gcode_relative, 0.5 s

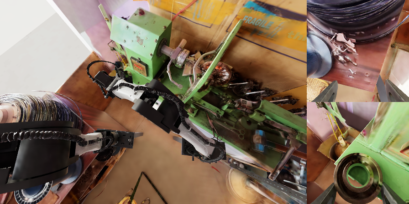R 358 230 115, 74 6 -67, 10 -100 2, 68. L -40 455 118, 0 24 -97, 96 -27 -6, 74. Camera 57 -2 666, 28 8 -96, 10 -99 -5

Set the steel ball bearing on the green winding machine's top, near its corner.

T1 G91 G1 X0.2 Y-0.1 Z0.1 A0.0 B0.2 C0.0 S57.2
T2 G91 G1 X0.0 Y0.0 Z0.0 A0.0 B0.0 C0.0 S72.9
